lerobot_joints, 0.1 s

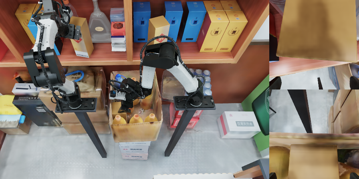R joints 78 130 41 37 -9 -10, 57 93 -113, -3 64 -77, 100 3 -1, 93. L joints 10 66 63 -51 12 16, 304 327 208, 60 -11 -79, -17 -98 1, 93. Camera -482 6 868, 55 0 -84, -2 -100 -1
{"right_j1.pos": 78.1, "right_j2.pos": 129.6, "right_j3.pos": 41.4, "right_j4.pos": 36.7, "right_j5.pos": -8.8, "right_j6.pos": -10.4, "right_grip.pos": 99, "left_j1.pos": 10.1, "left_j2.pos": 66.0, "left_j3.pos": 62.9, "left_j4.pos": -50.6, "left_j5.pos": 12.5, "left_j6.pos": 15.9, "left_grip.pos": 99}

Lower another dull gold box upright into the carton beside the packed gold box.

{"right_j1.pos": 77.2, "right_j2.pos": 110.9, "right_j3.pos": 36.2, "right_j4.pos": 17.4, "right_j5.pos": -6.8, "right_j6.pos": -9.6, "right_grip.pos": 100, "left_j1.pos": 10.1, "left_j2.pos": 66.0, "left_j3.pos": 62.9, "left_j4.pos": -50.6, "left_j5.pos": 12.5, "left_j6.pos": 15.9, "left_grip.pos": 100}
